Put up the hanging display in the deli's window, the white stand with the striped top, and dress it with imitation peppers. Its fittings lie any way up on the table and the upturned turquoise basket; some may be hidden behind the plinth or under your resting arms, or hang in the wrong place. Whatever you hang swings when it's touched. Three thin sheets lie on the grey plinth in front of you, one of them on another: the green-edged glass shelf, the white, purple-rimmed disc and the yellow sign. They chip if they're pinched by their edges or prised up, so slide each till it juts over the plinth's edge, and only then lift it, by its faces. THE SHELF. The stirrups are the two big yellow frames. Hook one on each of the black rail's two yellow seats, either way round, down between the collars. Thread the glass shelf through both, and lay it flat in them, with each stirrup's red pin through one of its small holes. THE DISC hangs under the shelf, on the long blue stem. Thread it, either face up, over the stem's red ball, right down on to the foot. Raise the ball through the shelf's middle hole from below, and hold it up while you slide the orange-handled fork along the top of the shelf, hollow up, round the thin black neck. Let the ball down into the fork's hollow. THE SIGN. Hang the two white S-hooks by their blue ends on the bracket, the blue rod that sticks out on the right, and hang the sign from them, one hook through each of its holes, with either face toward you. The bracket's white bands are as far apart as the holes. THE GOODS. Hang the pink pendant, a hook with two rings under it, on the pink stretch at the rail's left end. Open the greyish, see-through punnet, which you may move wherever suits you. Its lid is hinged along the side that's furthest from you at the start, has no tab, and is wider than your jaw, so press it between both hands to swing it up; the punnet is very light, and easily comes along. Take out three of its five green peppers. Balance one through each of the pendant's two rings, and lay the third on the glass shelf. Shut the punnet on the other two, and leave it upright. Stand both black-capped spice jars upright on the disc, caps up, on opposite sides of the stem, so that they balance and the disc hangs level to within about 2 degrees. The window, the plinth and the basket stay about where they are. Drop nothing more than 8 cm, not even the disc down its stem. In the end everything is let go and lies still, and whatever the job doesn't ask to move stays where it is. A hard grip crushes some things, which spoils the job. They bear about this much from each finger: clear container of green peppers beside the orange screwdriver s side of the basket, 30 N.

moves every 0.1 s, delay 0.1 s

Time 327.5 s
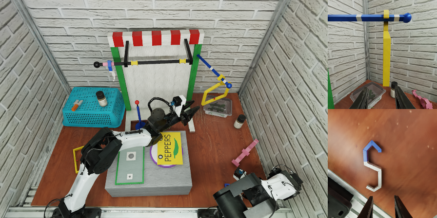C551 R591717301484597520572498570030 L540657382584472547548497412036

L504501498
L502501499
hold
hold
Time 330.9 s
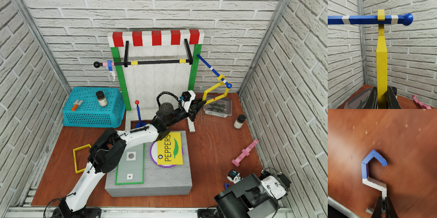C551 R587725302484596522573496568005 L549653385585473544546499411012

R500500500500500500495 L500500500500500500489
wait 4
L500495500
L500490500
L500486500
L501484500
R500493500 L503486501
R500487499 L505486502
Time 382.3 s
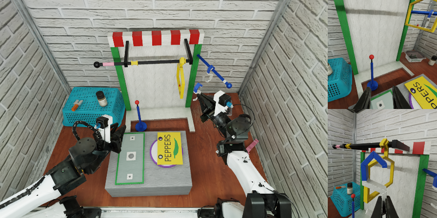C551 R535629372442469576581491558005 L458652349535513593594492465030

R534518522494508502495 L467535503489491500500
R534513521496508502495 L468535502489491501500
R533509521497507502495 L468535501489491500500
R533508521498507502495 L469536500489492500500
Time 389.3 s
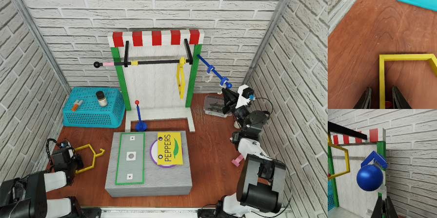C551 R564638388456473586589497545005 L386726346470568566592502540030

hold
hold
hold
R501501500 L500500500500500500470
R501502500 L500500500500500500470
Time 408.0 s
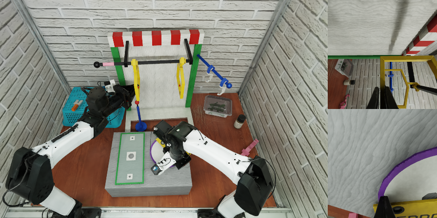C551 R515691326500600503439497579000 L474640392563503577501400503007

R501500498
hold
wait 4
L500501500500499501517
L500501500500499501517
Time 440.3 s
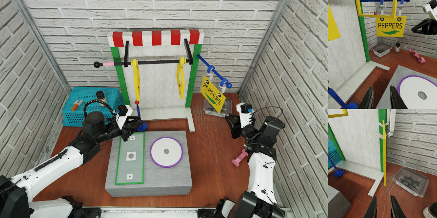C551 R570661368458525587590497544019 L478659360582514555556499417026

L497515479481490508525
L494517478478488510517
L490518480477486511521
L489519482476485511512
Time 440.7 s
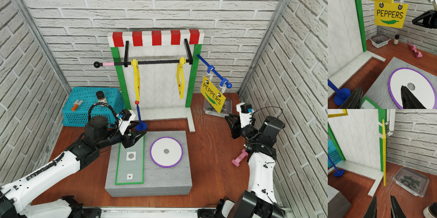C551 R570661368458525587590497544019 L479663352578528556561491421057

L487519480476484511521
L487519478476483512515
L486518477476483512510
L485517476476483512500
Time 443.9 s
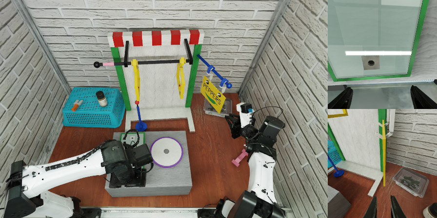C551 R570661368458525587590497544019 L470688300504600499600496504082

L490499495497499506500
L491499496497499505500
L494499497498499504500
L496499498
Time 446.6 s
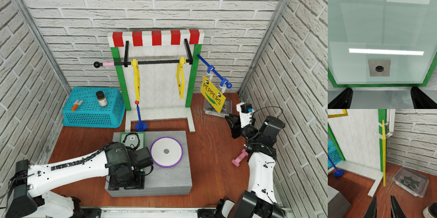C551 R570661368458525587590497544019 L467692299498600496600502506082

L498504500
L499504500
L499504499
L499505499
L498504500
L498504500
L498504500
L498504499
L498503502
L498502505
L498502508
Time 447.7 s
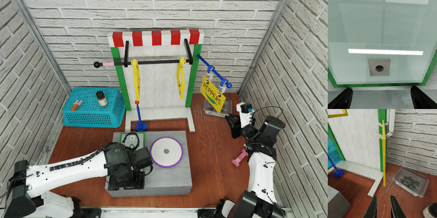C551 R570661368458525587590497544019 L467692299499600496600501505082

L497502511499502501500
L496502514500503502500
L495503518502503503500
L495503520503504503500
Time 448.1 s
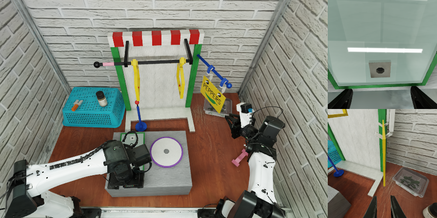C551 R570661368458525587590497544019 L467692300500600493600500504082

L495503523504504503500
L495503527505505503500
L495503529505505503500
L495503531506505503500
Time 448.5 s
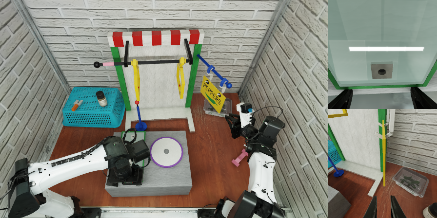C551 R570661368458525587590497544019 L465692302500600490600500502082

L496503532507505503500
L497502533507506502500
L498502533508506502500
L498502534508506502500
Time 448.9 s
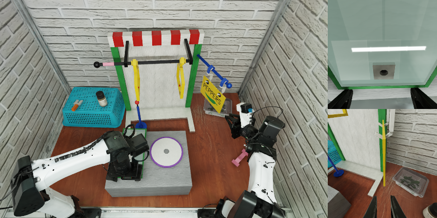C551 R570661368458525587590497544019 L464692306499599489600501499082

L499502535508505502500
L501502530508504501500
L501502529508504501500
L502502528508504500500
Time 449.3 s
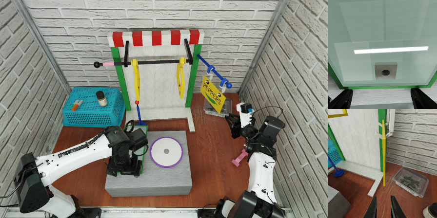C551 R570661368458525587590497544019 L462692311497599490600502495082

L502502529507504500500
L503502530507503500500
L503502530507503500500
L504502529508503500500
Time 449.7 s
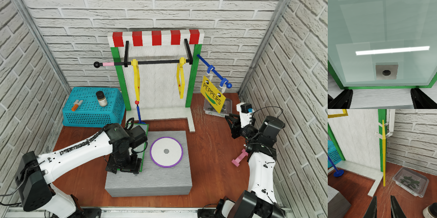C551 R570661368458525587590497544019 L462692314497599489600503492082

L504502528508503500500
L505502525508502500500
L505502523508502499500
L505502522507501499500
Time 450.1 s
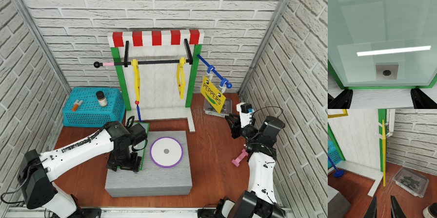C551 R570661368458525587590497544019 L461692316496599490599503490082

L505502522507501499500
L505502521507500499500
L506502520507500499500
L506502520507500499500
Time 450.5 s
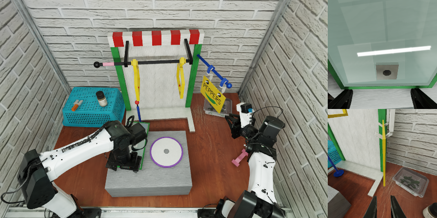C551 R570661368458525587590497544019 L461692316496599490599503490082

L506502519507500499500
L505502515506500499500
L504502512505500499500
L504502510504499499500
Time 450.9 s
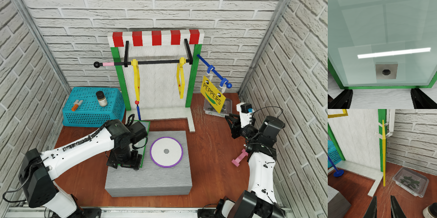C551 R570661368458525587590497544019 L462692319496600493599503489082

L504502509504499500500
L503502507503499500500
L503502506
L503502504
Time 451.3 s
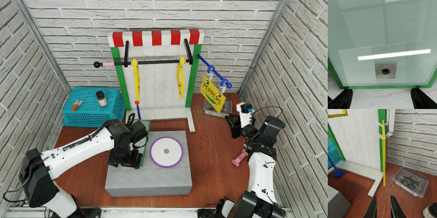C551 R570661368458525587590497544019 L462692320497600495599503489082

L502501503
L502502503
L502502502
L502502502
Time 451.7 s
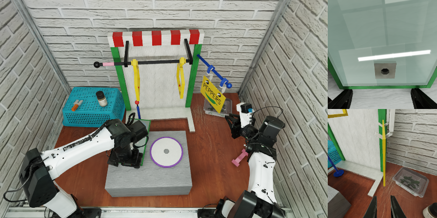C551 R570661368458525587590497544019 L462692321497600496599503489082

L501501501
L501501501
L501502501
L502502501
L501502501
L501501501
L502502501
L501502501
L500493497
L500484492
L499475491
L498468487
L495465490497498498494
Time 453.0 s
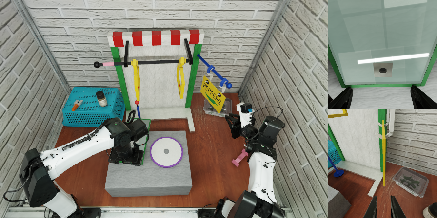C551 R570661368458525587590497544019 L464688324499600502599501490082

L491466490495498498494
L488473502494497495483
L487478513494497491487
L488485514493498490493
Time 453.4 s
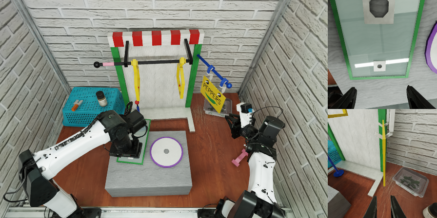C551 R570661368458525587590497544019 L463681331505600506600496494064

L493490515494499488487
L498492517495501485488
L501492516496501484493
L502492521498501482483
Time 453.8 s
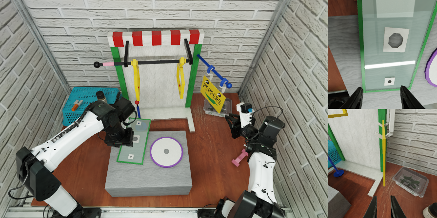C551 R570661368458525587590497544019 L459681341512599506599488499052

L505492523499501480484
L506492521499501480491
L506493523499501479500
L507493525500501477500
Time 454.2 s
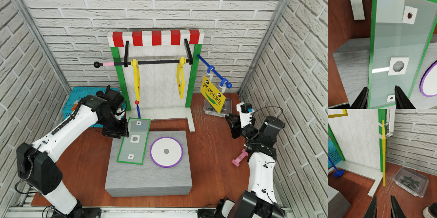C551 R570661368458525587590497544019 L456683353524596510597475502036

L508493522500501478500
L508493524501501476500
L509494525502501475500
L510494520501502476500
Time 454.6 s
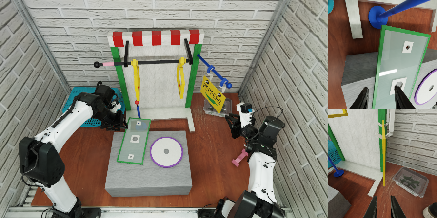C551 R570661368458525587590497544019 L454684365539591515592460505036

L508497521502501474500
L509499521502501472500
L510497511501502476500
L512497512502502475500
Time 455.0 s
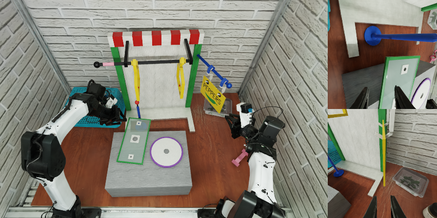C551 R570661368458525587590497544019 L451687377554581522583444506036

L514496512503502472500
L515497513503502470500
L513498512502501469500
L515495509502502469500
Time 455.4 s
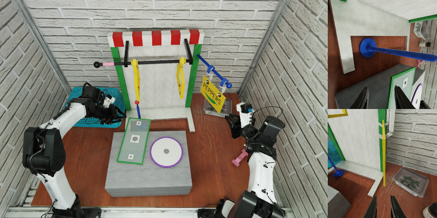C551 R570661368458525587590497544019 L450693385568567529569428506036

L518490505503502468500
L518487502503503467500
L517485500503504465500
L514482496503507464500
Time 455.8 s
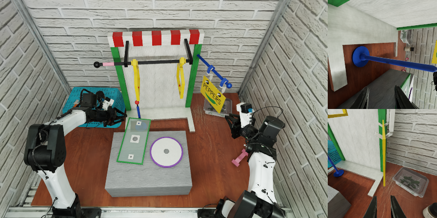C551 R570661368458525587590497544019 L452696388579551534552415506036

L511480492503509464500
L508478485503511467500
L507475481503513471500
L508474481503513478500
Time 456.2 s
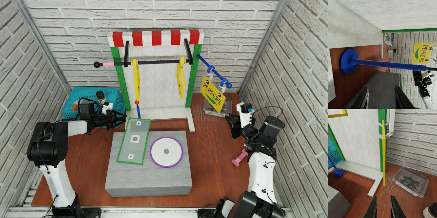C551 R570661368458525587590497544019 L452698389590526536526404505036

L507474481503513483500
L505477480502513486500
L504483479500513489500
L503489478498512491500
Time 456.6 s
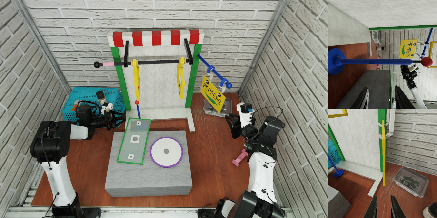C551 R570661368458525587590497544019 L452694388594511533511401500036

L502491477498512492500
L503491479498512494500
L504492482498511496500
L505492484498510497500
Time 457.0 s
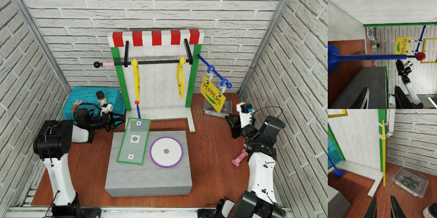C551 R570661368458525587590497544019 L451693386595504530504400500036

L506494485498509498500
L505497486497508499500
L505498486496508500500
L505499487497507500500
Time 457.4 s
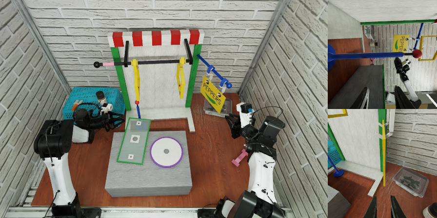C551 R570661368458525587590497544019 L451692384596503527503400500036

L504498490497505500500
L503496493499503500500
L502494497
L501493499
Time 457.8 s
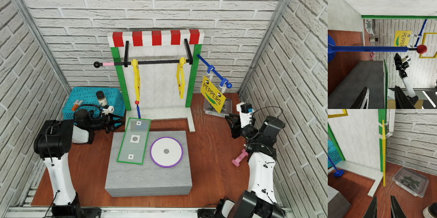C551 R570661368458525587590497544019 L452693382597503523503400503036

L501494501
L500497501
hold
hold
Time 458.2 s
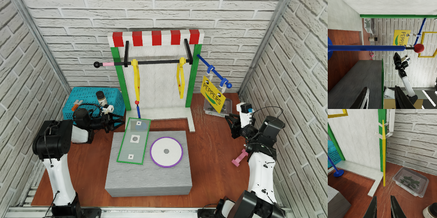C551 R570661368458525587590497544019 L452691382597503523503400502036

hold
L506500500501500500500
L511500499501501500500
L516500498
L520500497501502500500
L514500498
L511499499
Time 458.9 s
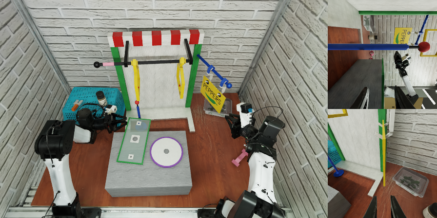C551 R570661368458525587590497544019 L456691380598503520503400502036

L509499500
L510499500501500499500
L509499500
L509499500
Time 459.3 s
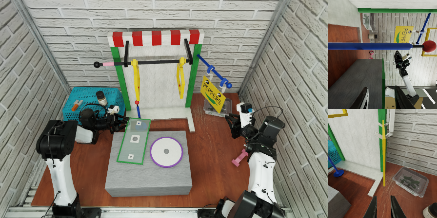C551 R570661368458525587590497544019 L459691380598503519503400502036

L508500500
L509502500
L510502500500500500500
L507502500
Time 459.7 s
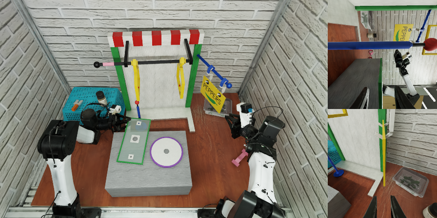C551 R570661368458525587590497544019 L462690379598503518503400501036

L505502501
L502502502
L502502502
L502502502
L502502502
L501502501
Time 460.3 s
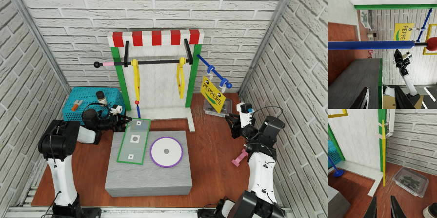C551 R570661368458525587590497544019 L463690379598503518503400501036

L501502501
L500502501
L500502501
L500502500
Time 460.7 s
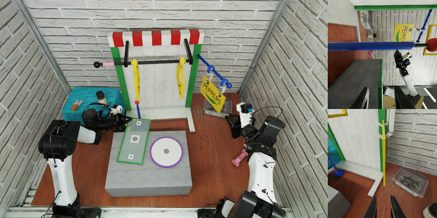C551 R570661368458525587590497544019 L463690379598503518503400501036

L500502500
L500502500
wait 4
L501502500500500500480
L501502501500500500480
L501502501500500500489
hold
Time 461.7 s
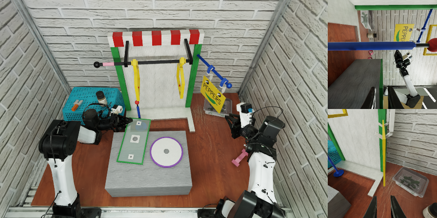C551 R570661368458525587590497544019 L463691379598503518503400501017

L500500501501500500484
L500499501501500500484
L500499501501500500495
hold
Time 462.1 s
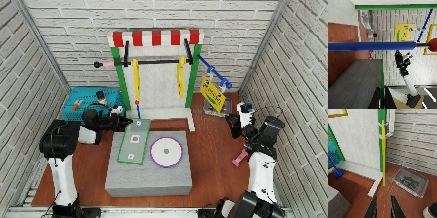C551 R570661368458525587590497544019 L463691379598503518503400501004

hold
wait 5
R486500495498496505512 L500491500
R472500489496493510512 L500483500
R470500488496492512507 L500481500
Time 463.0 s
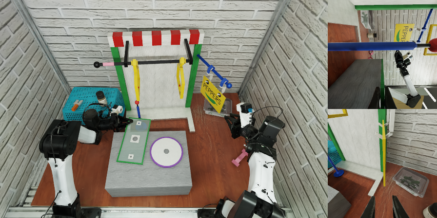C551 R568661368456525586589499546030 L463691379598503518503400501004

R462501483494490515500 L500471500
R459502481492488517500 L500460500503500499497
R464503483493490515500 L500458500504500499497
R466501482493490515500 L504449496510501499497
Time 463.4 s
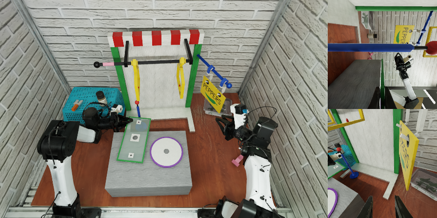C551 R558660365446522581584510553031 L463688380598504519503400502004

R467501482492490515500 L507445492513502499497
R466500482492489515500 L509443489515503499497
R466498481492489515500 L512442482518503499497
R466498480492489515500 L513445476519502499496
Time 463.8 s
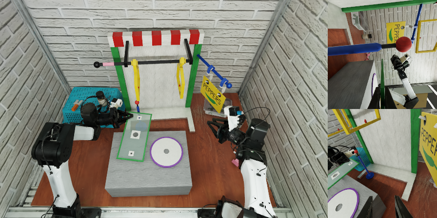C551 R548660360436520574576524560031 L466678379598501517503401490004

R467498481493489515500 L514450472518501498496
R468497481493489514500 L514454468517500498496
R470496481492489514500 L513458466516499497497
R470495480492489514500 L512457466517498497497
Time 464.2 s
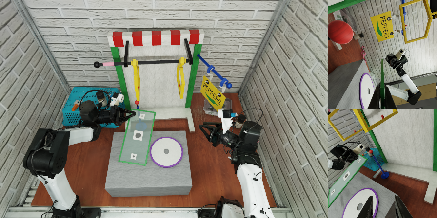C551 R538659355426516565565538565031 L471665371599498514502404473004

R470494479492489513500 L512453468518498496496
R470495479492488513500 L511450470518498495497
R471494480492489513500 L511451471517498495497
R480496485494492509500 L506464479512497496496
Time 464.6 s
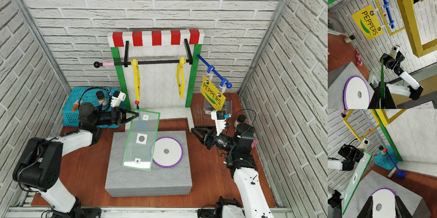C551 R528657348416510554550552569031 L477652361599492512498411454004

R481495485494492509500 L507462485511497495497
R480493484494492509500 L509459490510497495497
R474494480493490511500 L512451491512497494496
R481496484494492508500 L508453492511497494496
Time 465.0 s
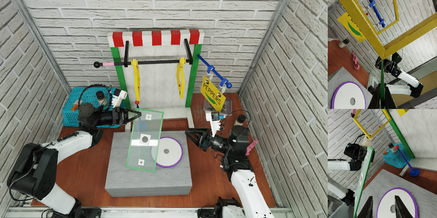C551 R521656344411506545539561569031 L481646358599489510496416446004

R479494483493492509500 L502459494510497494496
R476492482493491510500 L496471495506497496496
R474493481493490510500 L496477496504497496496
R478493486494493509500 L496477496503497497497
